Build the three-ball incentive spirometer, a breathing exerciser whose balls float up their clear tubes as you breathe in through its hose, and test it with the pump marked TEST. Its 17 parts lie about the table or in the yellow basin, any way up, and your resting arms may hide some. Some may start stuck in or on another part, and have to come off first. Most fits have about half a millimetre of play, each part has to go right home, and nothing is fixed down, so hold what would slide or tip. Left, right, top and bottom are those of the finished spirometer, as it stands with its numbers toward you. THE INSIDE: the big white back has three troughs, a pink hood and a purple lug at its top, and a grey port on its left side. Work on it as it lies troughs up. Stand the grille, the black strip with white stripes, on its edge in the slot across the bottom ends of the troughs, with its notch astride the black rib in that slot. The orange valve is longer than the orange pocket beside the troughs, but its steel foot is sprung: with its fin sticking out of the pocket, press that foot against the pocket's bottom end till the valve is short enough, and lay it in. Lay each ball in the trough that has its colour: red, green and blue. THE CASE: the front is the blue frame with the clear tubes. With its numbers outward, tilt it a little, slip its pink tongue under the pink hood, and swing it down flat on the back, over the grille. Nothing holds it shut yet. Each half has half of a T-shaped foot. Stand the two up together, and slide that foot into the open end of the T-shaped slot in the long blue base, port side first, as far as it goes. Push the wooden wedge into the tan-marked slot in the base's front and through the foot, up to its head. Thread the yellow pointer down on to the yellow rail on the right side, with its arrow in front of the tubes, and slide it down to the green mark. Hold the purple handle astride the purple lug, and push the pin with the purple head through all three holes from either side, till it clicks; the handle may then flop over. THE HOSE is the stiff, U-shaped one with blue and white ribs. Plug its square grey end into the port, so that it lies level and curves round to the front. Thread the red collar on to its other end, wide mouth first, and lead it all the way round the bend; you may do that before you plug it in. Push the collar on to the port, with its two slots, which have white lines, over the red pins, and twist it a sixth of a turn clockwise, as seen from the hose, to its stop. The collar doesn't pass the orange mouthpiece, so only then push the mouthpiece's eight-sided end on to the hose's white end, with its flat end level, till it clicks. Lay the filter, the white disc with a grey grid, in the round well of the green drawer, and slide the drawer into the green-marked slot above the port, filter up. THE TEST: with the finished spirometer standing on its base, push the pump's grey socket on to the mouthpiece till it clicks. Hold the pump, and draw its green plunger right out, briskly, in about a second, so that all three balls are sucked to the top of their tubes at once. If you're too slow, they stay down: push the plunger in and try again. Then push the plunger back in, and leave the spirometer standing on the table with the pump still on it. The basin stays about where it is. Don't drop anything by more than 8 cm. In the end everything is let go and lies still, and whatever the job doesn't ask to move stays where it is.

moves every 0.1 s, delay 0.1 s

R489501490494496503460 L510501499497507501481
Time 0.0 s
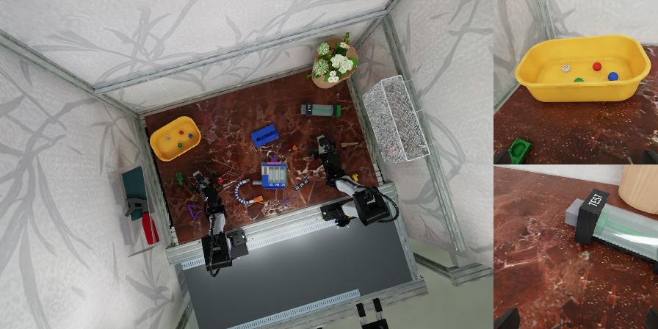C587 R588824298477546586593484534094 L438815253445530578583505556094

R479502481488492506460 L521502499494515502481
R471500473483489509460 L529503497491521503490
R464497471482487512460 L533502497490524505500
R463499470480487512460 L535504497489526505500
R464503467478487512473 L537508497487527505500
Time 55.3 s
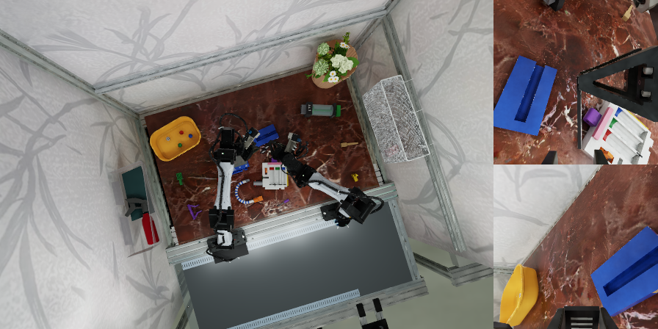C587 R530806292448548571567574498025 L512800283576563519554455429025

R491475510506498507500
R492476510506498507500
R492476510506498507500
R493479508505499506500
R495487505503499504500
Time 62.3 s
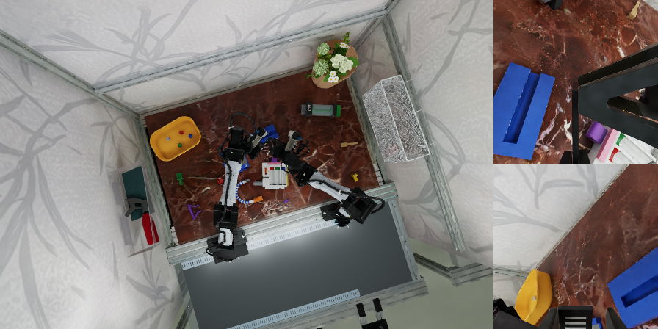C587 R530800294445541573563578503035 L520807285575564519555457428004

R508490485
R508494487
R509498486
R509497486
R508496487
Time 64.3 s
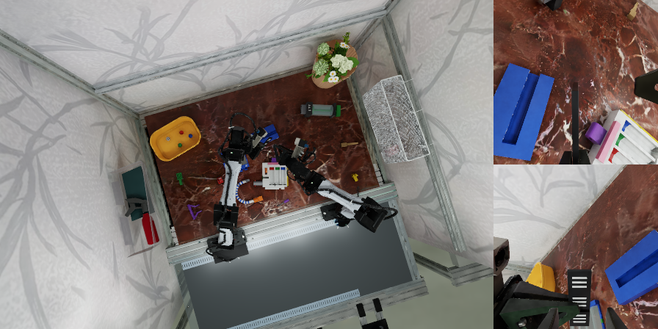C587 R535795286445541573563578504035 L520807285575563519555457428004

R513504502498494499465 L503503492501503505500
R527508504496489498465 L506506483503506509500
R536510504495485497486 L507508477504509512500
R536511503495480496500 L509512468505512516500
R529515496494474495500 L508514464506513519500
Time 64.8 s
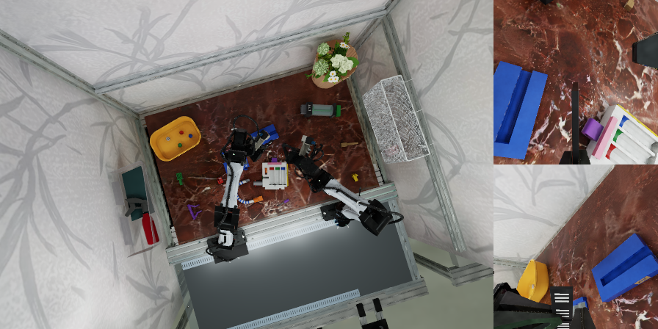C587 R545797288442545568564577503000 L523808282573566517553461424004

R524520490492469494500 L506518460507514522500
R521522486491467494500 L505519460507515523500
R516521482491466494500 L504519461508515524500
R512519480491465495500 L503520462508515524500
R507516481491465496500 L502521462508515524500
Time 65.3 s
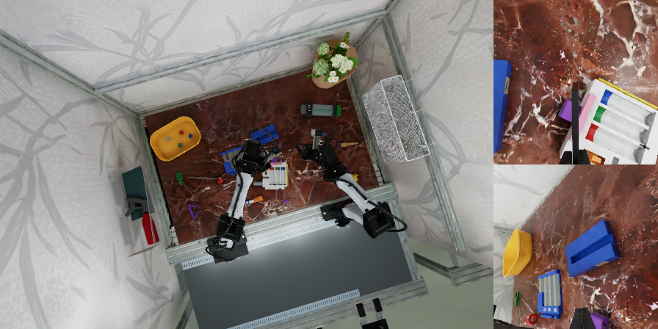C587 R558805288431556545567573512000 L529811267560579510543479412004

R506516483491466497500 L501520463508515524500
R504518481490467497500 L500519464509514524500
R503518479490467497500 L499519464509514525500
R500518477490468498500 L499518465509514525500
R499517476489469498500 L500518467510514524500
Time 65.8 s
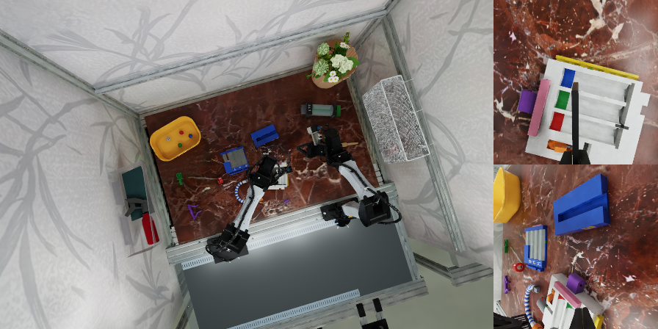C587 R561812284425565513566570527000 L534816252541591508527496404004

R496517474488470499500 L498519467510513525500
R494516473488470499500 L498520468510513525500
R490515471487471499500 L495524480508509519500
R487515470487472499500 L492529492506505514500
R481514468486472499500 L489523501504501509500
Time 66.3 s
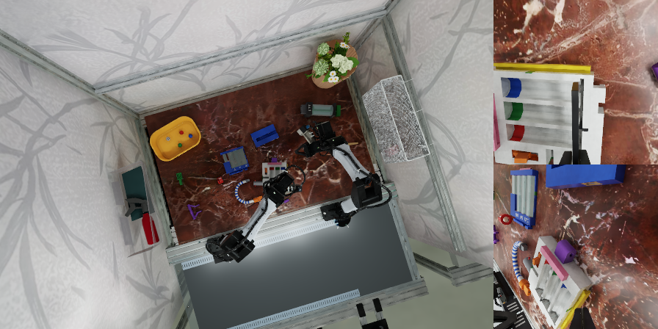C587 R559820278432571481560569541000 L539821238522597510507509401004

R479512468486474499500 L490515506504500507500
R485508474487481500500 L493511505503500506500
R488505477489486500500 L492511503501500506500
R489503481490490500500 L491511501500500506500
R488503485491491500500 L490512500500500506500
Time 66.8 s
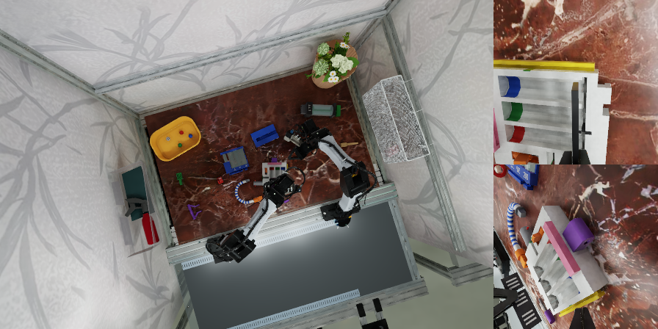C587 R552825270443570458550571550000 L539823239520597514507513401004

R488504486491492500500 L492511499499500505500
R490504488491494500500 L494510499499500504500
R492504489491495500500 L496506499
R493503490492496500500 L498503499
R492504490492496500500
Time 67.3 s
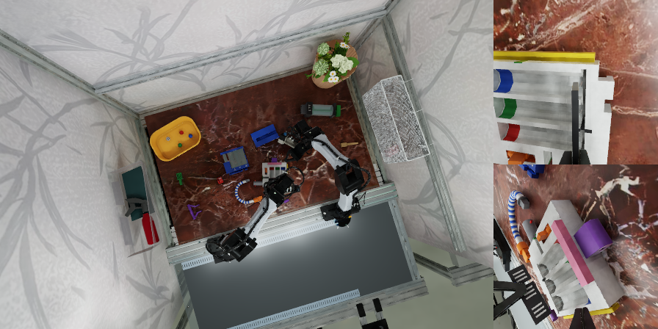C587 R548826267448570451546572552000 L536826239515598514506513401004

R492504490492496499500
R494503492492497500500
R497502493493498500500
R500502494493499500500
R501501494493500500500
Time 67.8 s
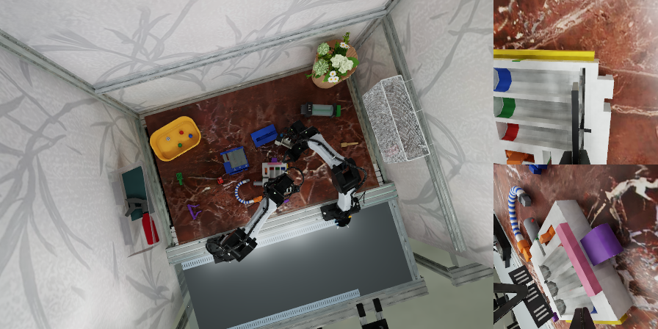C587 R545826266450569448544572553000 L536826239515598514506513401004

R500502495493500500500
R500502495493500500500
R500501496494500500500
R499499496496500501500
R499497498497500502500
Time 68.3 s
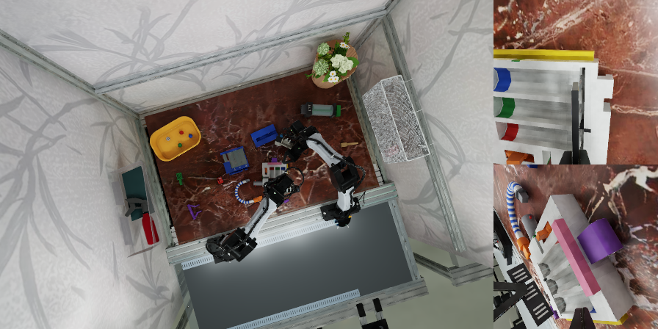C587 R546828264452568445545573550000 L536826239515598514506513401004

R498497500
R499498501
hold
hold
hold
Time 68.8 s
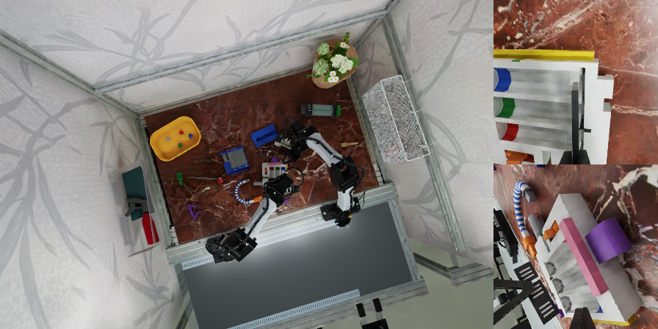C587 R545827264450566443544575549000 L536826239515598514506513401004

hold
R503506500500502499500
R506511501500503499500
R507513501500504499500
R507513501500504499500
R505511503501504500500
R504510503501504500500
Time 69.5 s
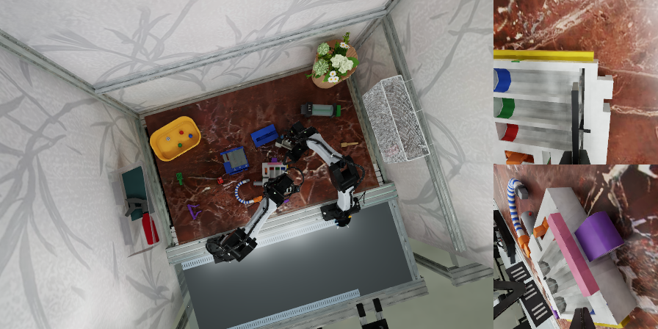C587 R547830263450565443545576548000 L536826239515598514506513401004

R504508503501504500500
R503508503501503500500
R502509503501503500500
R502508503
R502507502
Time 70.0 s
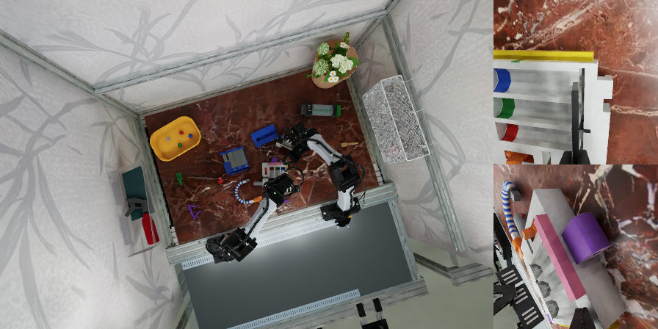C587 R547832263449566445545575548000 L536826239515598514506513401004

R502505501
R503504501
R503504500
R503504500
R502503501
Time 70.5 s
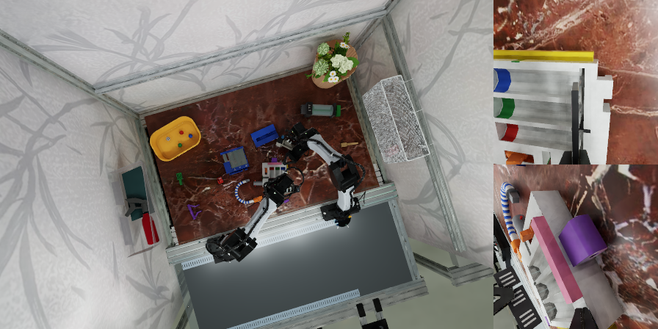C587 R547833264448565445545576547000 L536826239515598514506513401004

R503503500
R502503500
R502503500
R502503500
R502503500
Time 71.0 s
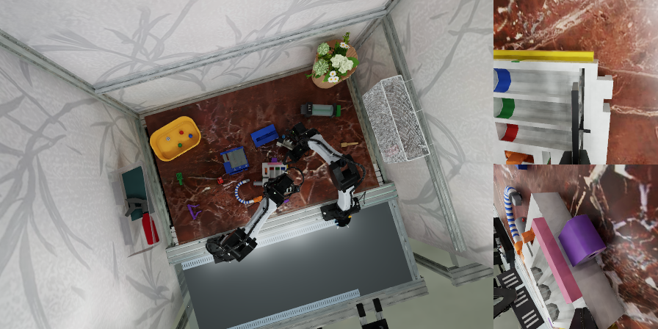C587 R547833264446564445546577545000 L536826239515598514506513401004

R502503500
R502503500
R502503500
R502503500
R502503500
R502502501
R502502501 L501501500500501500500
R502502501 L502503500500502500500
R502502501 L503505499500503499500
R502502501 L503507499499503499500
R502502500 L502508499
R502502500 L502507500
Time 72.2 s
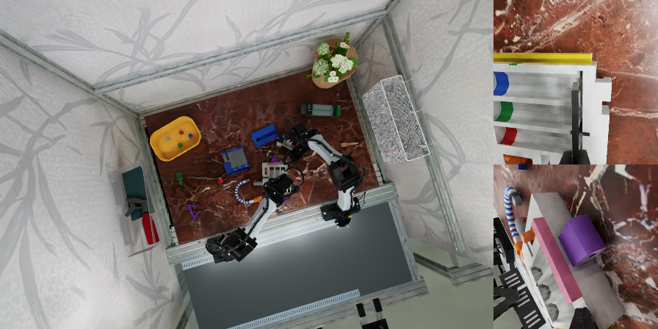C587 R547833264446564445545577545000 L537827239516598514505513401004

R502502500 L502508500
R502502501 L501509500
R502502501 L500508500
R502502501 L500508499
R501502500 L499507499
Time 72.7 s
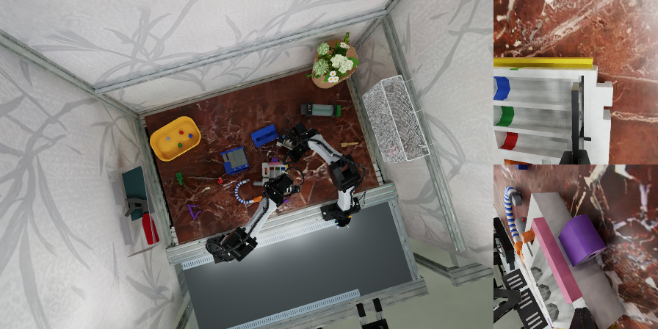C587 R547833264446564445545577545000 L538827239517597514504514401004

R501502500 L500507499
R502502500 L499506499
R502502501 L500505499
R502502501 L500503499
R502502501
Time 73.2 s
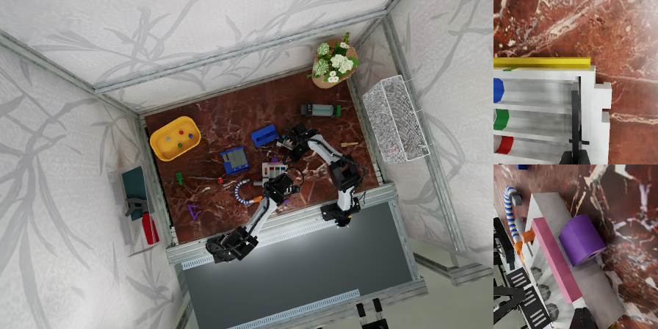C587 R547833264446564445545577545000 L537829239516598513504513401004

R502502501
R502502501
R502502500
R501502500
R501502500
R502502501
R502502501 L500500499
R502502501 L500500498501500501500
R502502500 L499500497
R502502501 L499500497
R502502501 L500499497
R502502500 L499498498500499500500
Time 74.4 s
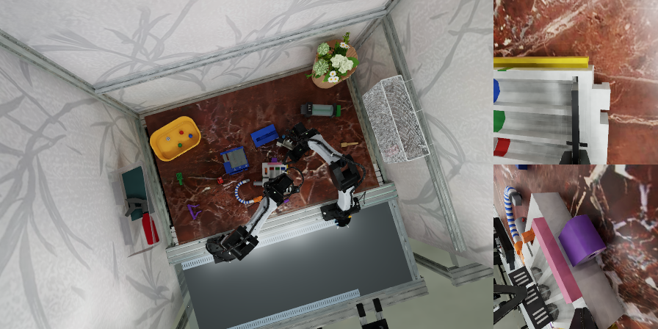C587 R547833264446564445545577545000 L537830238516598513504512401004

R502502500 L498498499
R502502500 L498498499498498500500
R502502500 L498499499497498500500
R502502500 L499499498
R502502500 L500498498
R502502500 L500498499
R502502501 L500498499
R502502500 L500498499
R502502500 L500498499
R502502500 L500498499
R502502501 L500498499
R502502501
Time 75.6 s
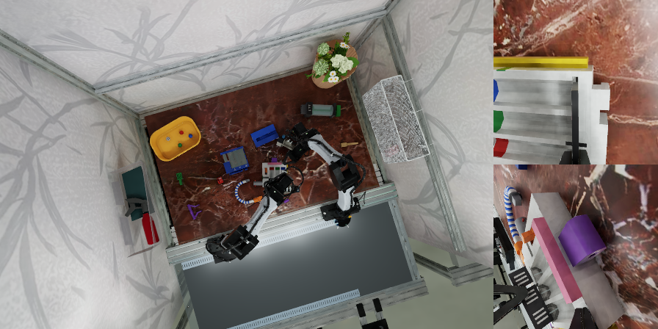C587 R547833264446564445545577545000 L537830238516598511505511401004

R502502500
R502502500
R501502500
R502502500
R502502501 L501500499498501501500
R502502501 L501500499496501501500
R502502501 L501501499494501501500
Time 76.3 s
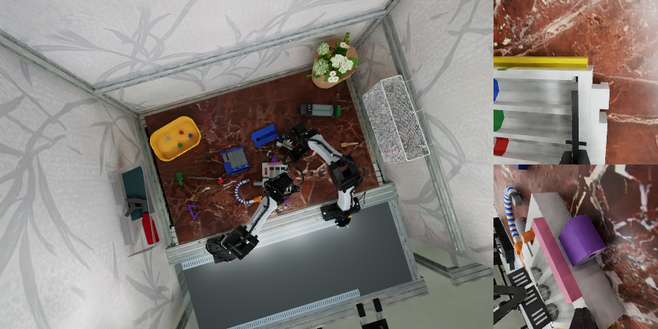C587 R547833264446564445545577545000 L537829238516598510505510401004

R502502500 L500502499493501501500
R502502500 L499503500493501501500
R501502500 L499503502494500501500
R502502500 L499503502496501501500
R502502501 L501503502
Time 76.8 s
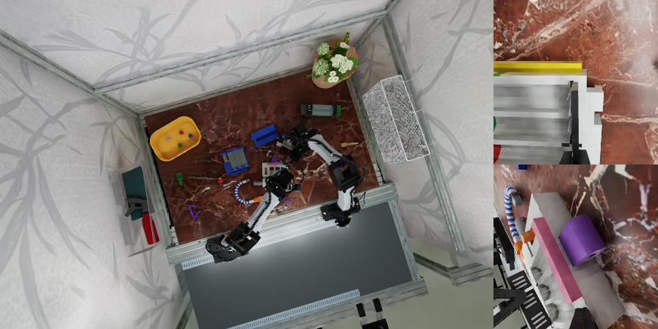C587 R547833264446564445545577545000 L538829238516599501506500400004

R502502501 L502503502
R502502501 L502503502500501501500
R502502500 L503503502
R502502500 L504503502
R501502500 L503503503
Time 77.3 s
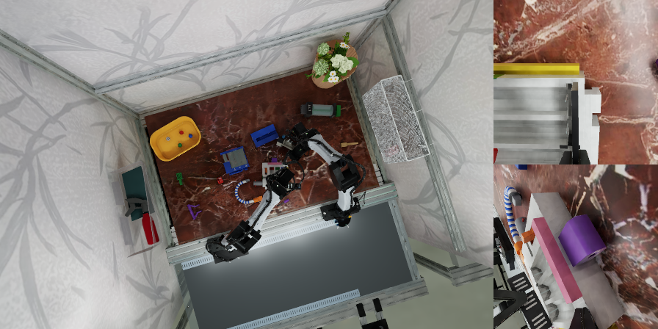C587 R547833264446564445545577545000 L539829238516599498506497400004

R502502500 L502503504
R502502501 L502503504
R502502501 L501503504
R502502500 L501503504
R502502500 L501503504
R502502500 L501503504
R502502500 L501503503
R502502500 L500503502
R502502501 L500503502
R502502500 L500503502
R502502501 L500503502
R501502500 L500503501
R501502501 L500502501
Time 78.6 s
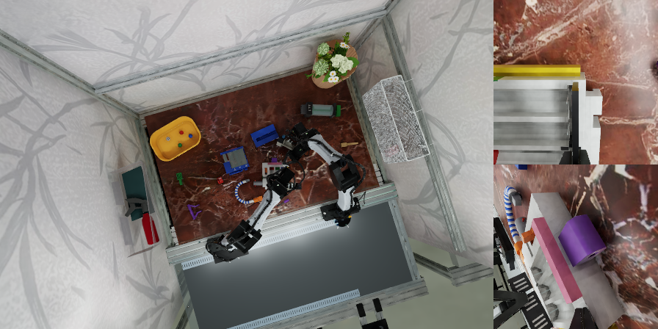C587 R547833264446564445545577545000 L539829238516599498506497400004

R502502500
R502502501
R502502501
R502502501 L498501499
R502502501 L497501498
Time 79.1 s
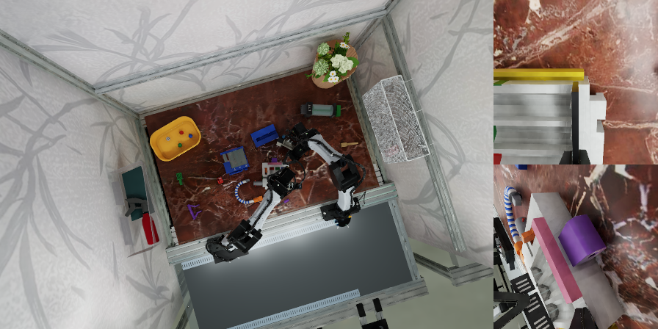C587 R547833264446564445545577545000 L540830239516599499505498400004

R501502500 L498499499
R501502500 L499497499
R502502500 L499495500501500501500
R502502501 L498494500503500501500
R502502501 L497493501507501502500
R502502501 L494493501510501502500
R502502501 L492492501513501503500
R502502501 L491491501514501503500
R501502500 L491490503510500503500
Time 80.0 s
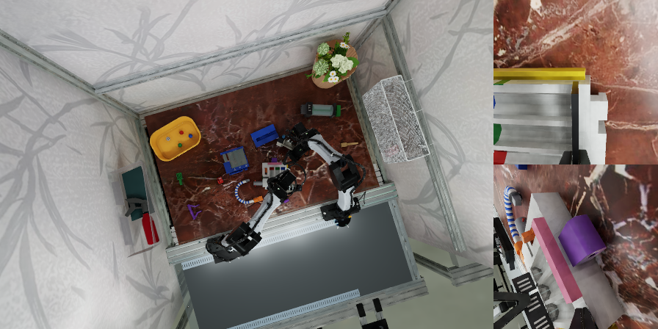C587 R547833264446564445545577545000 L540830239515599507503507400004

R501502500 L492491503506499502500
R502502500 L492491502504498502500
R502502501 L492491500503499502500
R502502501 L492491500
R502502501 L491491500
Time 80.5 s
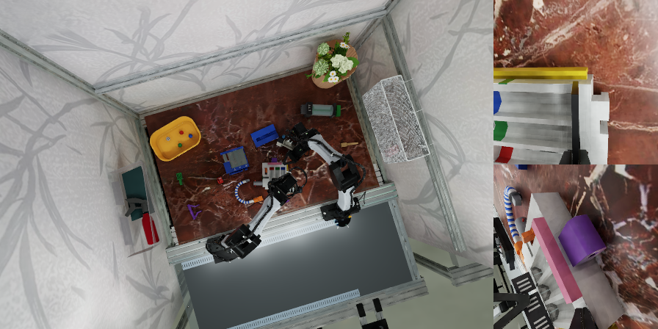C587 R547833264446564445545577545000 L540829239513598513502513401004

R502502500 L494491500
R502502500 L497492499
R502502500 L500493499
R502502501 L503494499499500497500
R502502500 L504495500499500496500
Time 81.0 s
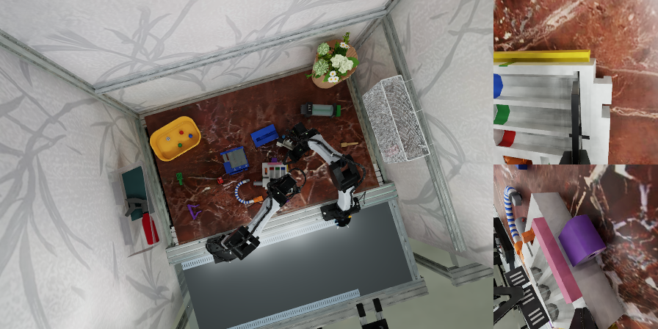C587 R547833264446564445545577545000 L537828239509598516502515401004

R502502500 L504498500499500497500
R502502500 L504499500
R502502500 L504499499
R502502500 L503499500
R502502500 L502499500
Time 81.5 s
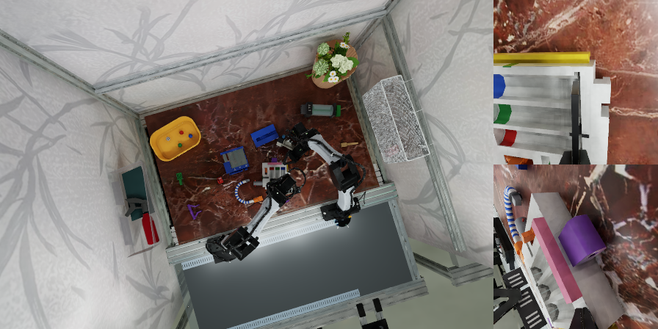C587 R547833264446564445545577545000 L537828239511598515502514401004

R502502500 L502499501
R502502501
R502502500
R502502500
R502502500
R502502501
R502502500
R501502500
R501502500
R502502501 L501501501500499502500
R502502501 L500502502500498505500
R502502501 L499504501500498505500
